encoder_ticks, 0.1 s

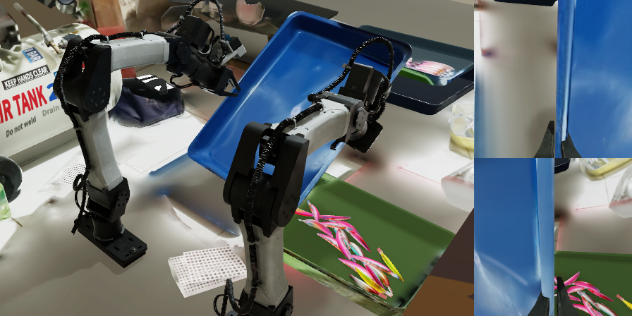R joints 8 83 73 -28 -11 15, 418 -135 266, 74 30 -60, 13 -94 -31, 6. L joints 8 85 73 -32 28 5, 414 206 246, 68 -39 -62, -28 -92 27, 5. Camera -465 -600 850, 61 56 -56, 68 -74 0
2140,2992,2881,1727,1921,2214,6,2134,3016,2874,1680,2372,2107,5

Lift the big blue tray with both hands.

2207,3050,2959,1678,1977,2239,0,2197,3050,2918,1616,2418,2144,0
